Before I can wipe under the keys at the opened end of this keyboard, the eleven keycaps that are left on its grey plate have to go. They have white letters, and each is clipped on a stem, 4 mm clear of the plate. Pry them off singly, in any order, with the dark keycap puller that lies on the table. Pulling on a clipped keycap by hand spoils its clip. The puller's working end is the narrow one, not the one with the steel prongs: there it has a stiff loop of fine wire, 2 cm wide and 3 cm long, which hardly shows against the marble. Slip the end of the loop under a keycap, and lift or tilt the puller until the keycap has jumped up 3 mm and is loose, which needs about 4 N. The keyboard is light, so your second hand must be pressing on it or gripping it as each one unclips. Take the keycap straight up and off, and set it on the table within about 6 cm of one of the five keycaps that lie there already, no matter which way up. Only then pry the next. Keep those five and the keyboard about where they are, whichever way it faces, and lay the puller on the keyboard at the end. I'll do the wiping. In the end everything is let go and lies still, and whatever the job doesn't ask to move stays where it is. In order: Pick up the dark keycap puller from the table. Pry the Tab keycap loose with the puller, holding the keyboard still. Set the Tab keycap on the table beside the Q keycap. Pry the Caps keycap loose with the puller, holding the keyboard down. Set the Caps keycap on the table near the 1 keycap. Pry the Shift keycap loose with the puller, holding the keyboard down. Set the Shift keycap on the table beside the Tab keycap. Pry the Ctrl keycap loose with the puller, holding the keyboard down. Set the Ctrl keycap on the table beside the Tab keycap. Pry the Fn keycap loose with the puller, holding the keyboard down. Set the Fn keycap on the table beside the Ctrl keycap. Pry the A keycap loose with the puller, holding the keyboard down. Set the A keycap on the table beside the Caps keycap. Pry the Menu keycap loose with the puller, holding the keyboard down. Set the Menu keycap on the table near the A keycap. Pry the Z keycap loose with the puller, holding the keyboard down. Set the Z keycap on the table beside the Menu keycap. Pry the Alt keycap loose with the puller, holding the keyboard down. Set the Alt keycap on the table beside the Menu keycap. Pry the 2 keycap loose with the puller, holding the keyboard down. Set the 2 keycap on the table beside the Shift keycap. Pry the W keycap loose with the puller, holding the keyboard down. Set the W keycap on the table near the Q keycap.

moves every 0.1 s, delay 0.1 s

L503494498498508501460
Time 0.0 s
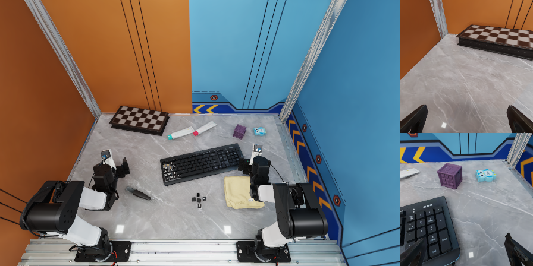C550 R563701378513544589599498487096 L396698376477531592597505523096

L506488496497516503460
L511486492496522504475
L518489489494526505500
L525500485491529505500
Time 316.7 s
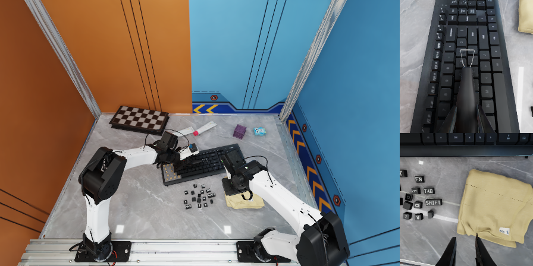C550 R532694336496597525597498524024 L490710377568571517524501403023

L504501500
L503501500
hold
hold
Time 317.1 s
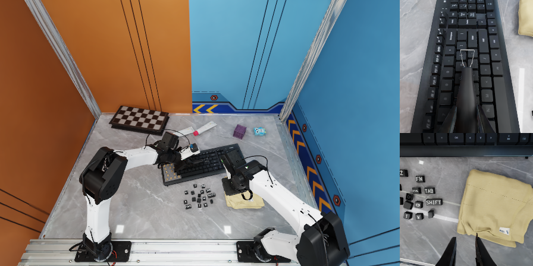C550 R532694335496597525597498524024 L492710378569570518524501403023

L499502499
L499502499
L499502499
L499502498
L499502499
L499502499
L499502499
L499501499500500500526
L499501499500500500526
L499501499500500500522
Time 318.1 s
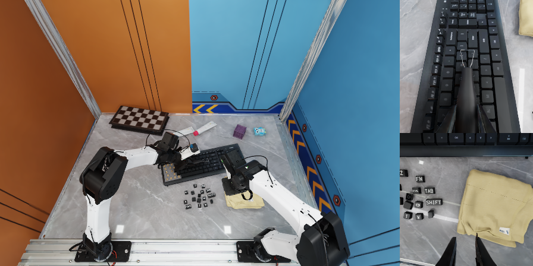C550 R532694335496597525597498524024 L492710378569570518524501403047

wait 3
L501489501502500499500
L501479503504500498500
L502465504507500496500
L503452505510500494500
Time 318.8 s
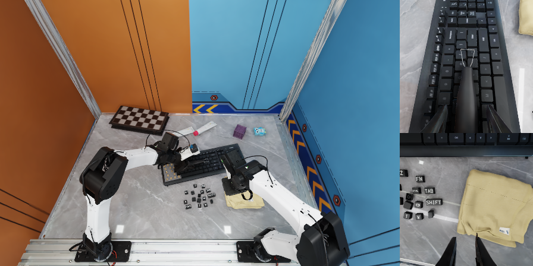C550 R532694335496597525597498524024 L492710378569570518524501403047

L493440500509500495500
L482437494507500496500
L470451486504500498500
L464469481
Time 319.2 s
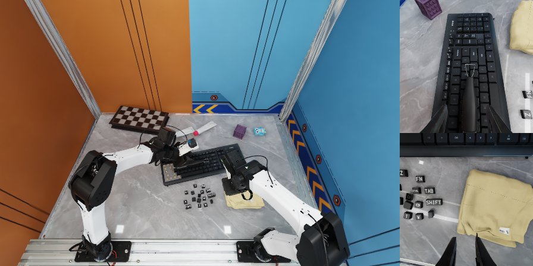C550 R532694335496597525597498524024 L489694377572565524525509404047

L465484480
L473490481
L484489486500503500500
L487487488501504499500
